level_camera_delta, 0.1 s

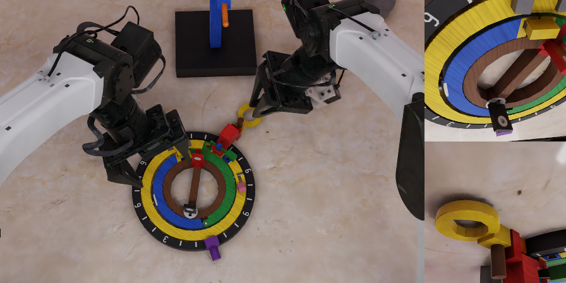R 80 772 385, -50 86 -11, 19 -1 -98, 18. L -78 750 270, 37 89 -27, 88 -24 41, 80. Camera 845, 0 92 39, 100 0 0

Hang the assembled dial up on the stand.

R500500500500500500499 L485500479494479516501
